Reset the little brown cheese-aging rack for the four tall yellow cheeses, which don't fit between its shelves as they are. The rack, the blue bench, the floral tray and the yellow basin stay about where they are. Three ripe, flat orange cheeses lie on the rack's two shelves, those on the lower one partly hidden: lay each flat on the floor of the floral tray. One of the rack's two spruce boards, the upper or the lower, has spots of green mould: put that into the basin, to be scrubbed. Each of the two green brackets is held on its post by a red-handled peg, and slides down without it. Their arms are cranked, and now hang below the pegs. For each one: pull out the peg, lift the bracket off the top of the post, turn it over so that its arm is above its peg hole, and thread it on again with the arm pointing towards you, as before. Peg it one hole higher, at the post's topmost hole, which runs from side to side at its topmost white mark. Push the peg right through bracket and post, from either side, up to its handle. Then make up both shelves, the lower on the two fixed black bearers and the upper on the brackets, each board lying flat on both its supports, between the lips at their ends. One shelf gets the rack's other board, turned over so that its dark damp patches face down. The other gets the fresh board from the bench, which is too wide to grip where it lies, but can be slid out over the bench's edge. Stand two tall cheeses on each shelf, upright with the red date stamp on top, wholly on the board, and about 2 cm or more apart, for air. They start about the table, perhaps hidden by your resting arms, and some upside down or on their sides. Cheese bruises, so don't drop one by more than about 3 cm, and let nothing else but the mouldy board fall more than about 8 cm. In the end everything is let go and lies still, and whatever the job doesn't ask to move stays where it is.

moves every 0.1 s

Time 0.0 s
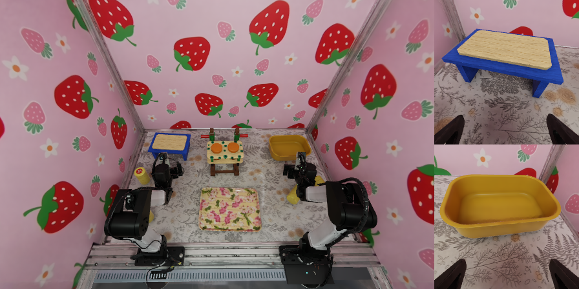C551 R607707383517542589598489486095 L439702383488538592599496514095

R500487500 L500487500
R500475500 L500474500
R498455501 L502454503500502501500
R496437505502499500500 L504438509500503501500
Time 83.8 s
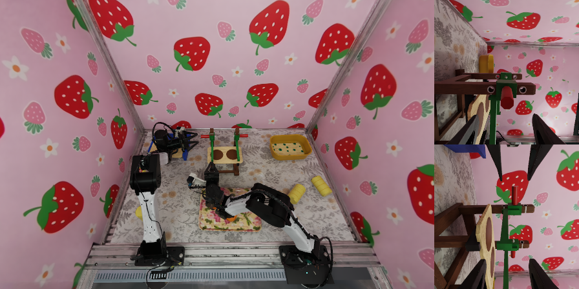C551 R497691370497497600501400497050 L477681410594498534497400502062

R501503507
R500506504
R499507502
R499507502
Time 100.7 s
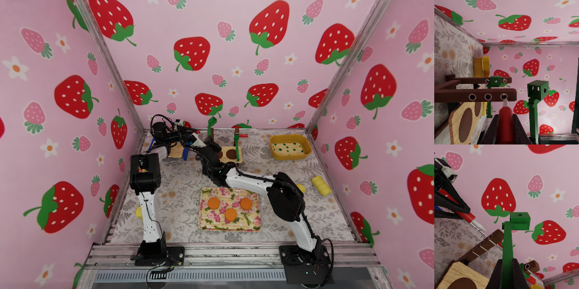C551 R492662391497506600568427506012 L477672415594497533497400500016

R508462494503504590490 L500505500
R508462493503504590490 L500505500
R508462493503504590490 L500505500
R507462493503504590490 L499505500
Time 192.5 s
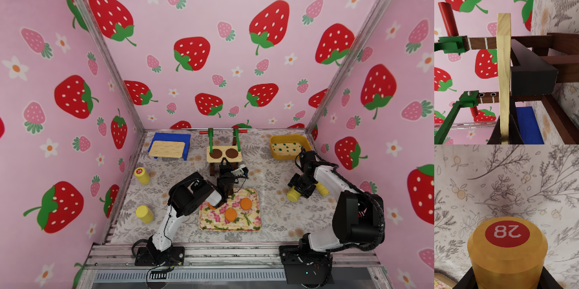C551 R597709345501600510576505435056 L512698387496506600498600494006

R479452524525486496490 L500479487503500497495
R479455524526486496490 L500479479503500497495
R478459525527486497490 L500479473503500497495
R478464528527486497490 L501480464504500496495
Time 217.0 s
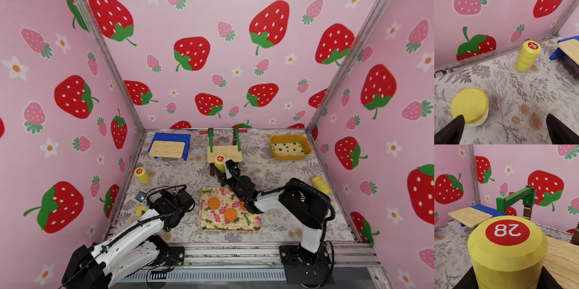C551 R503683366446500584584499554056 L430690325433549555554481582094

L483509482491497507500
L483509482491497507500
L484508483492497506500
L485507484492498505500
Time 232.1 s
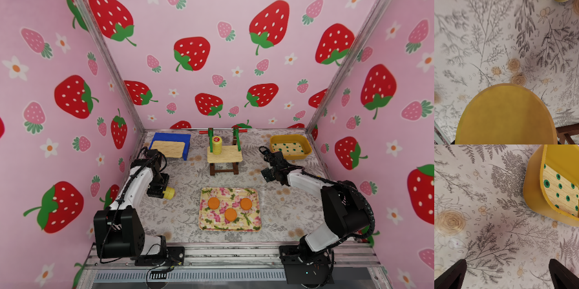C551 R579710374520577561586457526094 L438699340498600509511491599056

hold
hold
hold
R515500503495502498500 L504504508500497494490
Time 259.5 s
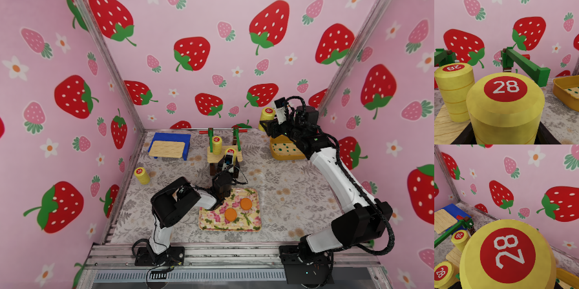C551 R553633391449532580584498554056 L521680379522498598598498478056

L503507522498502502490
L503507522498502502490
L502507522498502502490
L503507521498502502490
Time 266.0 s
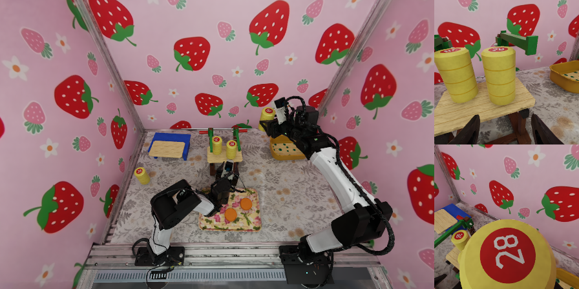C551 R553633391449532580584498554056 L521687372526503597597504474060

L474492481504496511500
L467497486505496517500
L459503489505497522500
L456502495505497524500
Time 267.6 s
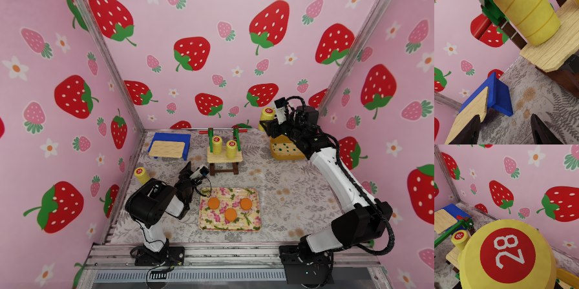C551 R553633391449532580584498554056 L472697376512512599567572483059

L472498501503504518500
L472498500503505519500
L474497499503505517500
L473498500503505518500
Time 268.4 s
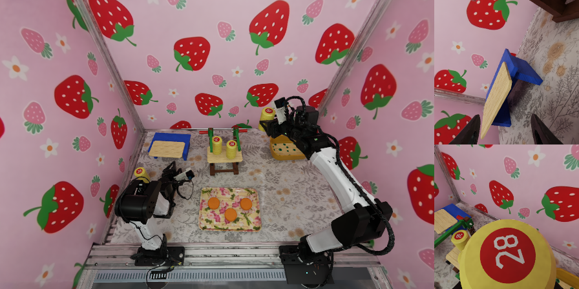C551 R553633391449532580584498554056 L450700377508515599539591483059

L479503507502505517500
L477504513501505517500
L480504517501506517500
L478503519501506516500
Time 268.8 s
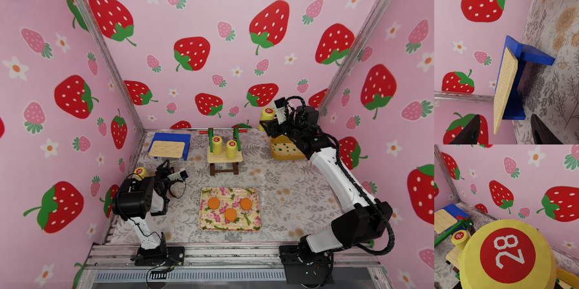C551 R553633391449532580584498554056 L440700380507515599522596484059

L481506517499505514500
L489509513498505511500
L492510511497505509500
L493510510497504507500
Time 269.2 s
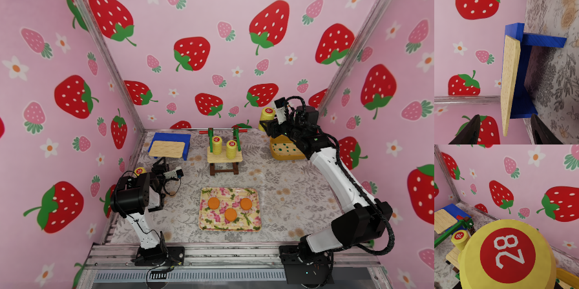C551 R553633391449532580584498554056 L433700385507514599509599486059

L493509509497503505500
L496508507497502503500
L497509506497502502500
L495509506497502502500
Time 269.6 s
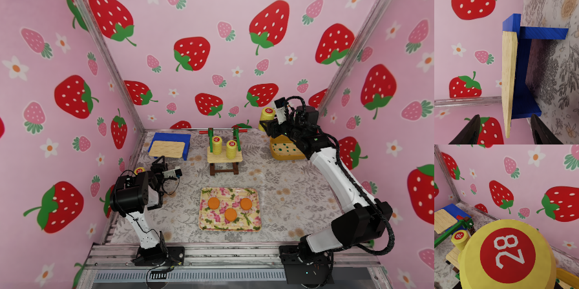C551 R553633391449532580584498554056 L431701387507515599503599485059

L493509506497502502500
L493508506497501502500
L496507505
L499508504497502500500
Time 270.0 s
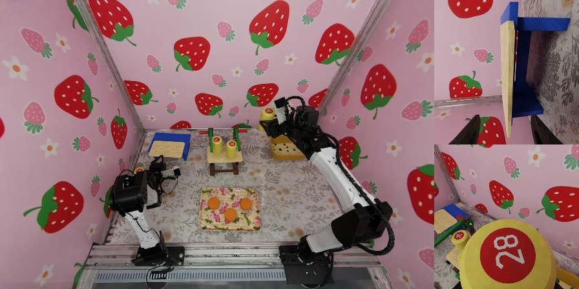C551 R553633391449532580584498554056 L429701388507515599500599485059

L500508503498502499500
L500508502498501499500
L500507502
L500504502
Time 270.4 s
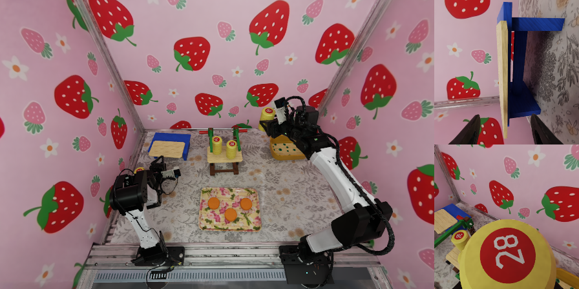C551 R553633391449532580584498554056 L429703388507516598500599484059

L500502502
L500501502
hold
hold
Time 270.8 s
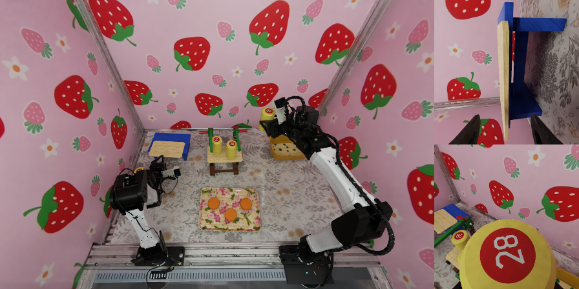C551 R553633391449532580584498554056 L429703388508516598500599484059

L500503500
L500503499
hold
hold
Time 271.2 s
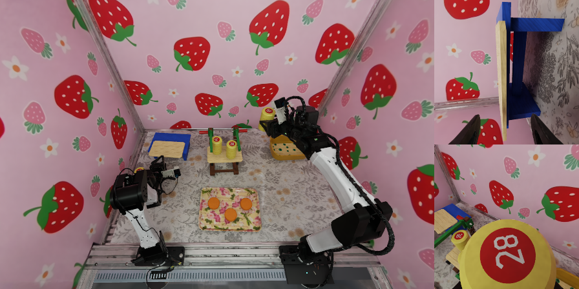C551 R553633391449532580584498554056 L429703388508517598500599483059

hold
L500500504
L501500509
L501500514
L502501515
L502502515
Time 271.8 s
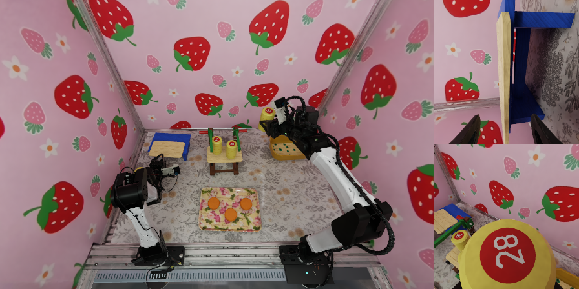C551 R553633391449532580584498554056 L428703392508516598500599484059

L503502514
L503502510
L503501509
L503502509500498500500
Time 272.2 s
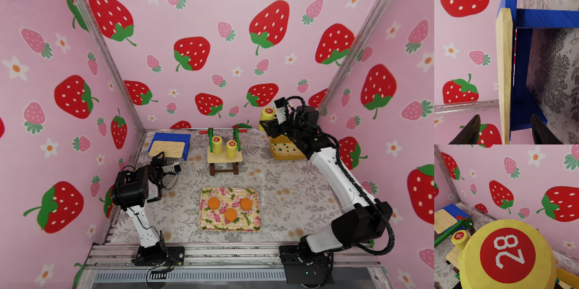C551 R553633391449532580584498554056 L428703395508516598500599484059

L503501510
L502501508
L501500507
L501499508
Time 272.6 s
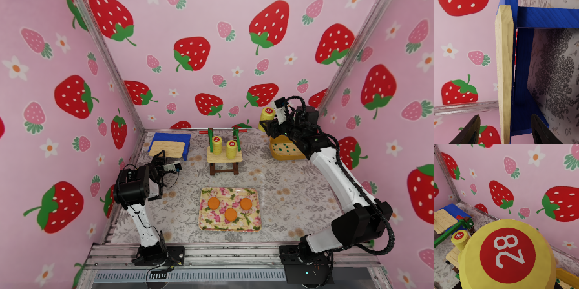C551 R553633391449532580584498554056 L428704398507516598500599484059

L502500509
L503500507
L503501504
L502501502
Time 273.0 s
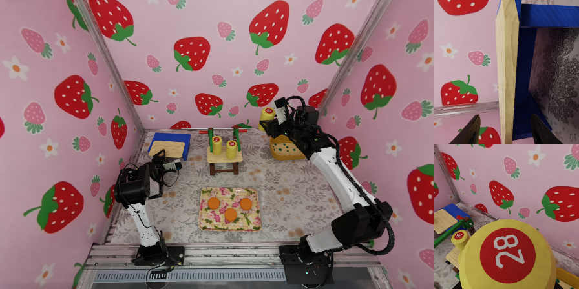C551 R553633391449532580584498554056 L428704399507516598500599484059

L502500502
L502500502
L502500501
hold
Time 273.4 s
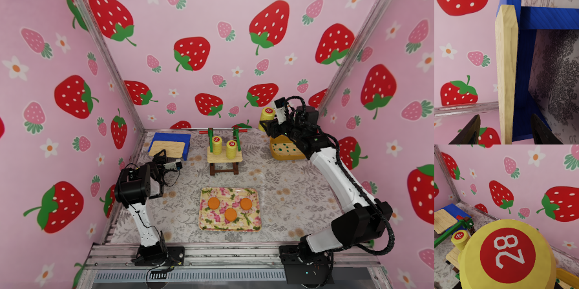C551 R553633391449532580584498554056 L429704400507516598500599483059

hold
hold
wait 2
L501495501
L501492501
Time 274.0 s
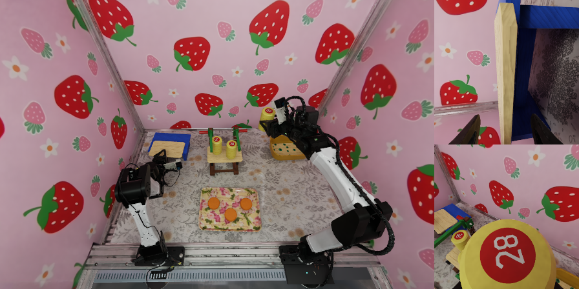C551 R553633391449532580584498554056 L429704400506517598501599483059

L500489501500500501460
L500485501501500501460
L500483501502500501461
L500482502503500501481
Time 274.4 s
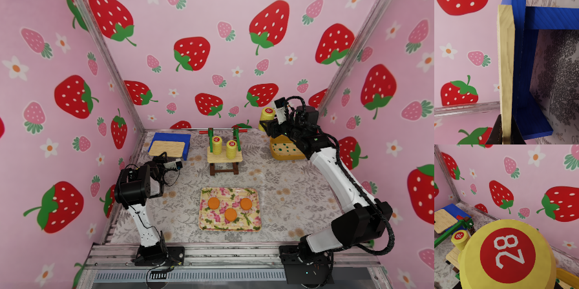C551 R553633391449532580584498554056 L429701400506515599500599485007

L500488501501500501493
L500502498497500500495
L500497498500500500495
L500497498500500500495
L500497498
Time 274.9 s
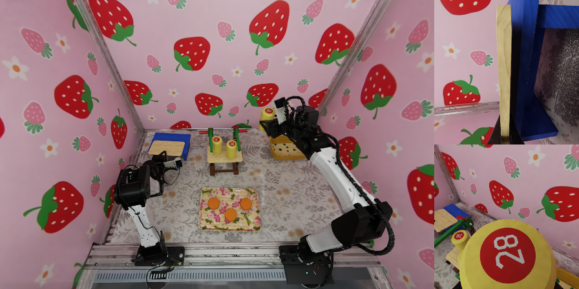C551 R553633391449532580584498554056 L429701400506516599500599484006

L500497498
L500489498
L500481498
L502473498
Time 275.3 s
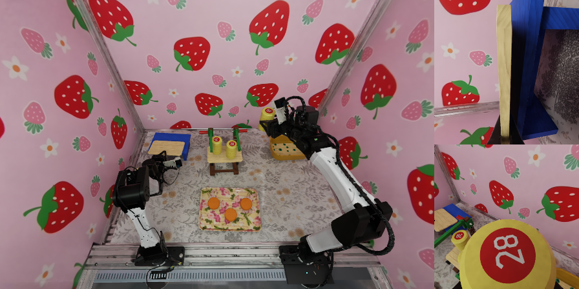C551 R553633391449532580584498554056 L429700400506518598501598482006

L503467499
L512460497
L520455496
L529447490503499501495
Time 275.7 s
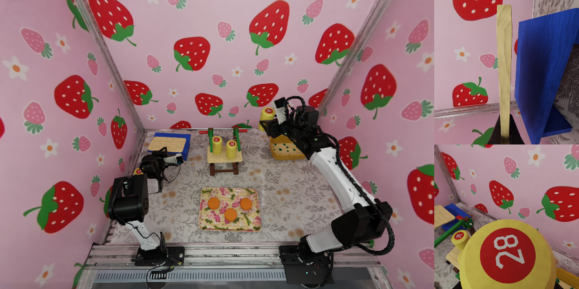C551 R553633391449532580584498554056 L434688398507518598500598482006

L533443485504498501495
L532446477503497500495
L528451472502496499495
L525459466500495499495
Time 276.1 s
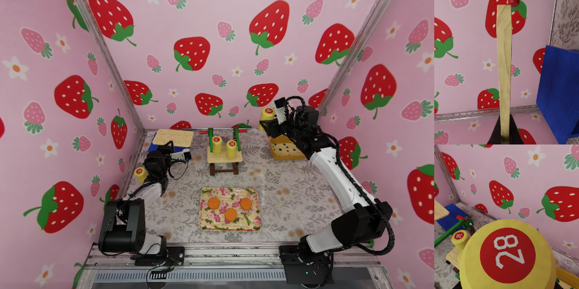C551 R553633391449532580584498554056 L447667391508512599499599488006

L524464463499494499495
L525474472499494499495
L526480482500493499495
L525486492500493500495
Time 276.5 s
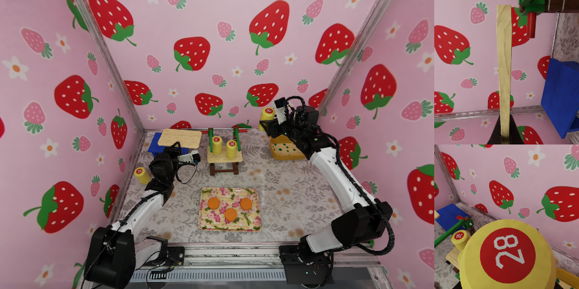C551 R553633391449532580584498554056 L460659381508513599498599487006

L527486503502492500495
L529477511506492499495
L531475518509492498495
L533480518509492497495
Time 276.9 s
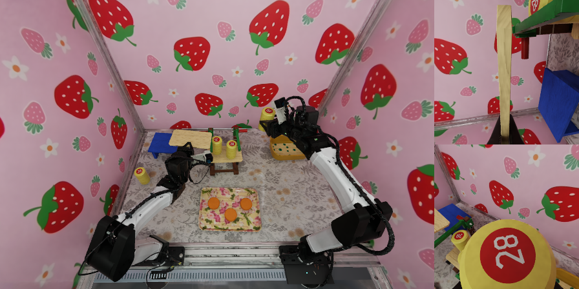C551 R553633391449532580584498554056 L471659381506516599495599485006

L533481517510492496495
L535479515511493495495
L536478513512493494495
L537480510512493493495
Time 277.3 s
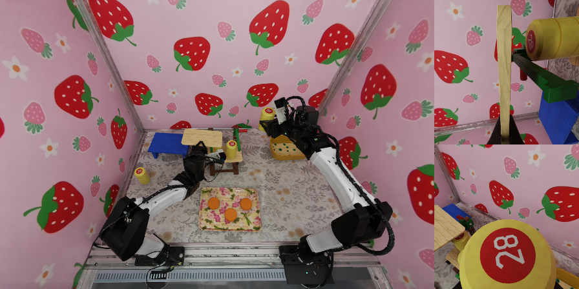C551 R553633391449532580584498554056 L486661385503514599493599486006

L537482507512494493495
L537485504511494493495
L534487502510494492495
L531487501510494492495
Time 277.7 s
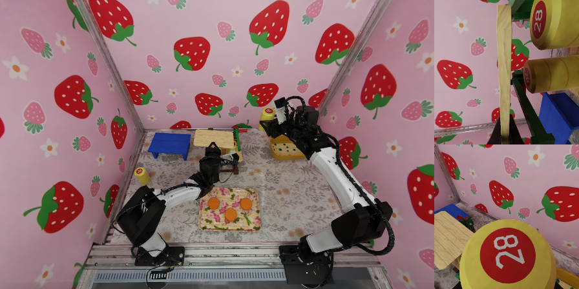C551 R553633391449532580584498554056 L499663384501511599494599489006

L521486502509494493495
L516486502508495493495
L513486501508495493495
L513487501507496493495
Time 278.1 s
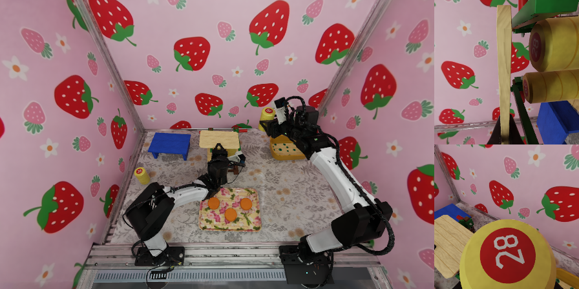C551 R553633391449532580584498554056 L505664383498508600495600492006

L514489501506497494495
L512490502506498494495
L509490503506498494495
L508490503506498494495
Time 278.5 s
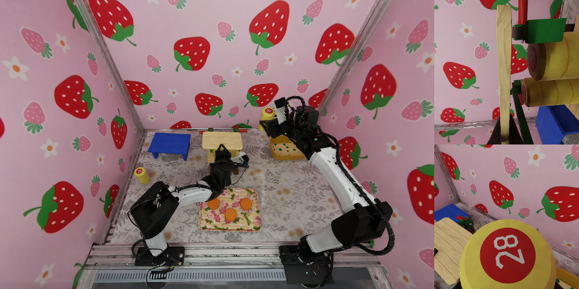C551 R553633391449532580584498554056 L508664382498507600496600493006

L510490502505498494495
L511490502505498494495
L511491501505499494495
L508491503505499495495
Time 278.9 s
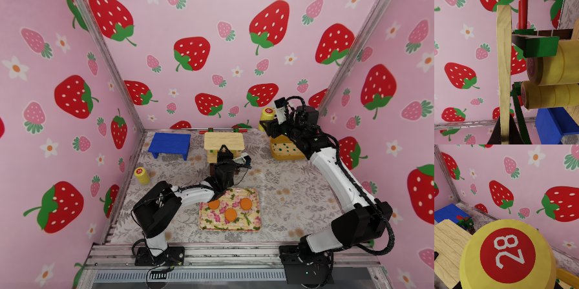C551 R553633391449532580584498554056 L511664382497506600496600494006

L505491504505499495495
L503491504505499495495
L503490504505499495495
L504491504504499495495
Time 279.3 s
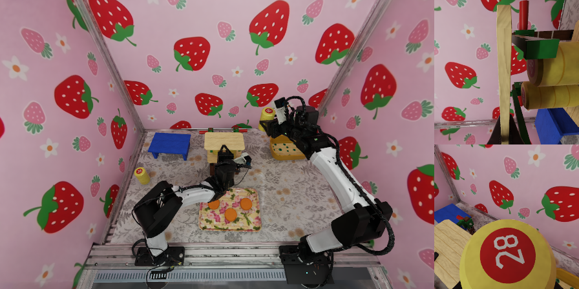C551 R553633391449532580584498554056 L511664382497506600497600494006

L504491504504499496495
L503492504504499496495
L502493502503500497495
L501495501
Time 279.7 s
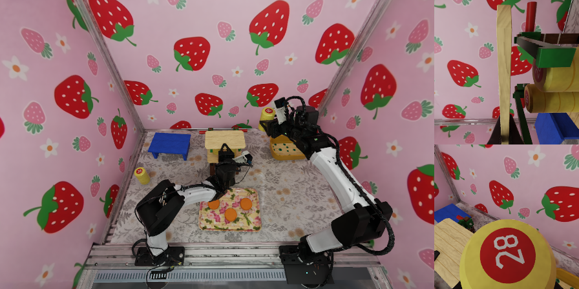C551 R553633391449532580584498554056 L511663383496503600500600497006

L500497500
hold
hold
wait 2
L500503502499499500509
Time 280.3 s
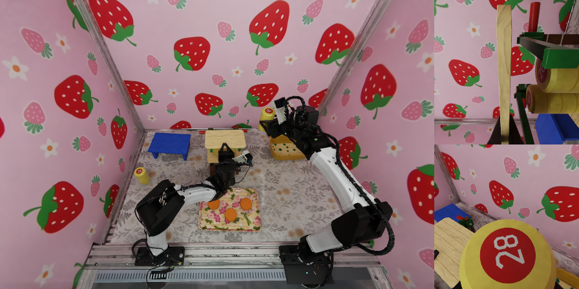C551 R553633391449532580584498554056 L512662383496502600501600498006

L500506503
L500508504
L500511505497499500500
L501512505497500500500
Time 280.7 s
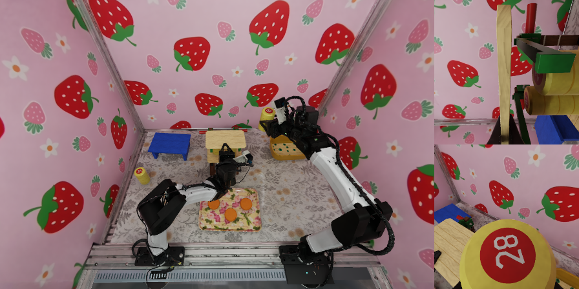C551 R553633391449532580584498554056 L512663383496503600501600497006

L501510505
L500511505495500499500
L499513506492499499500
L499512506491499499500
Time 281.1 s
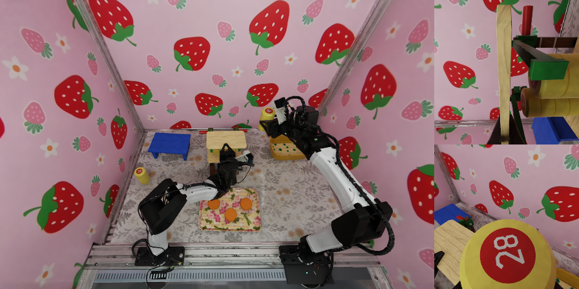C551 R553633391449532580584498554056 L513665384496505600501600495006

L498512505490499500500
L496512503492500500500
L496511502494500501500
L495507504497500500500
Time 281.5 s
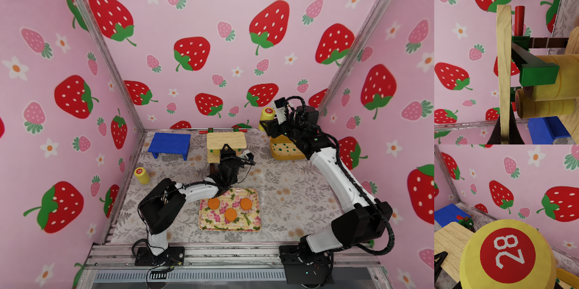C551 R553633391449532580584498554056 L513667385495511599502599489006

L496505507
L496505508
L496505510
L498506510
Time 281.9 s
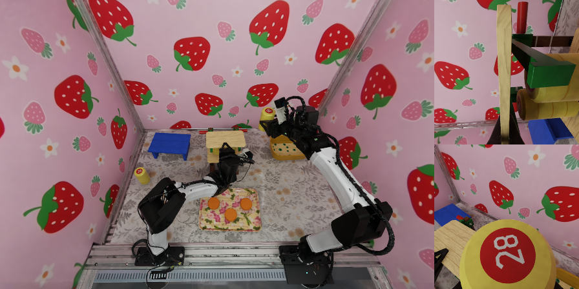C551 R553633391449532580584498554056 L512666387495511599502599489006

L499507508
L499507506
L499508503502501501500
L499509502505500501500
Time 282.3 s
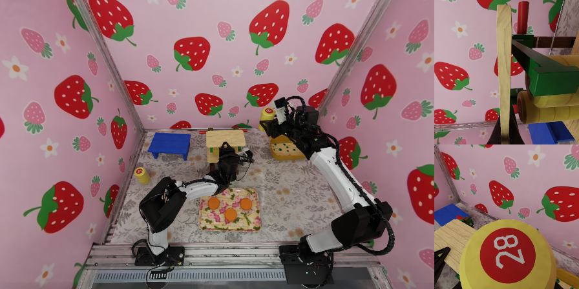C551 R553633391449532580584498554056 L513666388495510599503599490006

L499510501508500501500
L497513500509500502500
L497512499508500502500
L497510499507500502500
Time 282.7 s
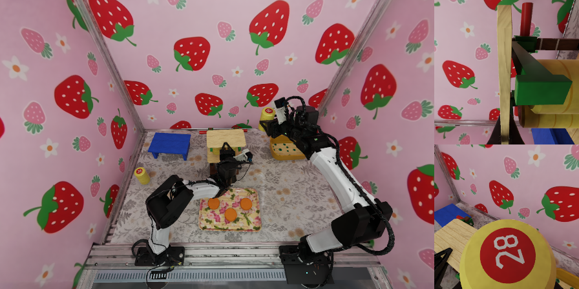C551 R553633391449532580584498554056 L513667388495501600502600499006

L497508499504500502500
L497507499
L497506499
L496508499
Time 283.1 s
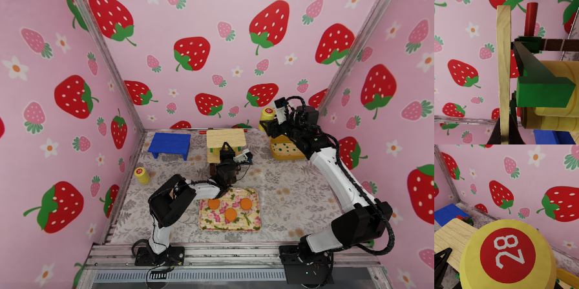C551 R553633391449532580584498554056 L513667388495497600502600503006

L497510499
L497510500
L498507501
L499504501
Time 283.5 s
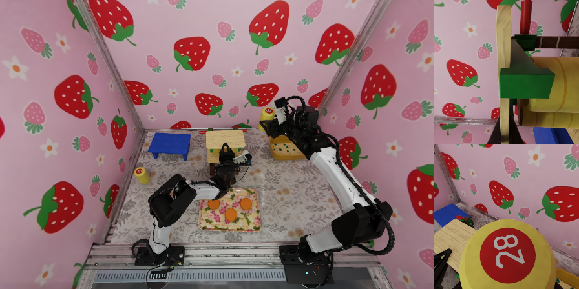C551 R553633391449532580584498554056 L512668388495498600501600502006

L500503501
L500503501
L500503501
L500503501
R490504502 L500503501499500500534
R479508504 L500503501499500500534
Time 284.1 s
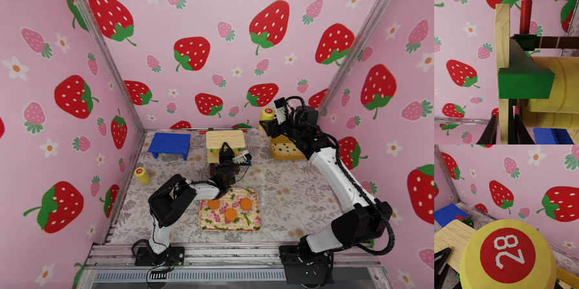C551 R553633391449532580584498554056 L512669388495498600501600502021

R467512506 L500502500499500500519
R461516508 L501501499
R464518509 L502501499
R465517508500504501490 L501499495
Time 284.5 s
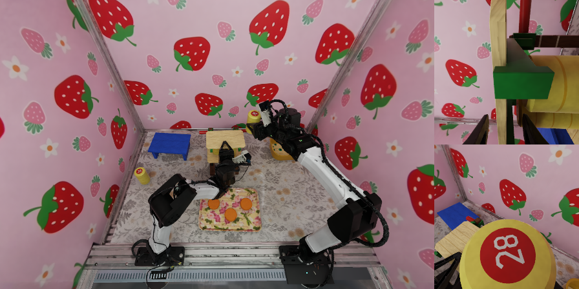C551 R538638391446533578582498558056 L512669388495498600501600502039

R466515507500505501490 L500497492
R471513506501505501490 L499496490
R473513505501504501490 L498492485
R476512504501505502490 L499487479
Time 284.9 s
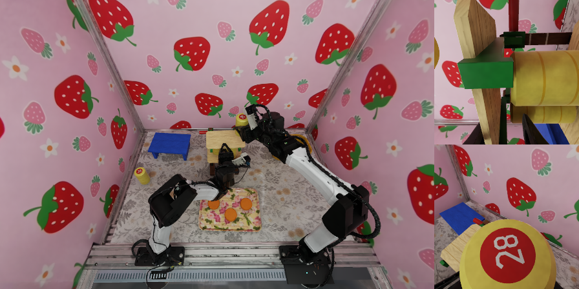C551 R527642390446533578582498558056 L511672387495500600499600500039

R481509503501505502490 L499484472502500497500
R484509503501504502490 L498481468502499497500
R493507504500504501490 L488486468502498493540
R500506506500504501490 L479490471502497489540
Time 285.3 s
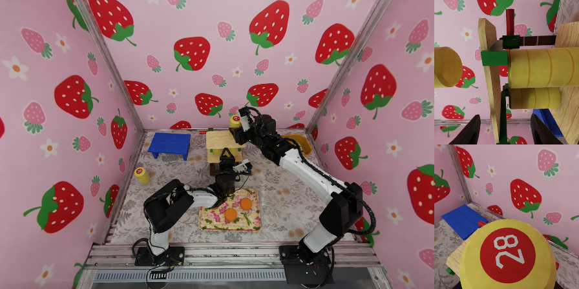C551 R520643390447532579582498557056 L512673378498502600498600498069

R503505505500504500490 L466496478501496483536
R502504505 L459498484501495479516
R502505504 L456498488501495477508
R501505504 L453495497501495478500
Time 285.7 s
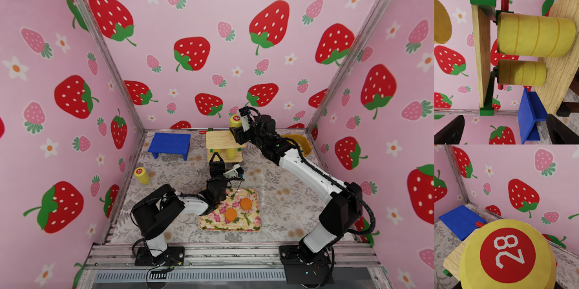C551 R521643391448531580584498555056 L500678372494506600511599495094

R501505503 L453493504502496479500
R500505502 L455493508501497481500
R500504501 L470493506501499486500
L473495504501501487500
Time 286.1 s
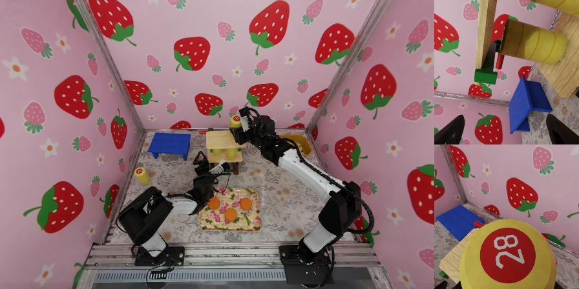C551 R521645391450532580584498554056 L486678375489507599526596496094

L471497504500502487500
L461499504500501486500
L469495503501500488500
L473496500501501488500
